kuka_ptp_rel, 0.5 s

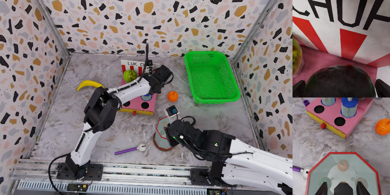R joints 67 56 47 -42 25 28, 166 -87 178, 61 35 -71, 51 -86 0, 39. L joints -44 131 108 -37 -38 -44, 468 10 99, 70 18 -69, 23 -97 -2, 94. Camera -102 14 843, 53 0 -85, 4 -100 2

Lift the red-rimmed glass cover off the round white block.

R: PTP_REL {A1 -0.08, A2 0.02, A3 -0.03, A4 -0.07, A5 -0.06, A6 -0.09}
R: GRIP(12.8)
L: PTP_REL {A1 0.02, A2 0.11, A3 0.19, A4 0.07, A5 0.02, A6 0.06}
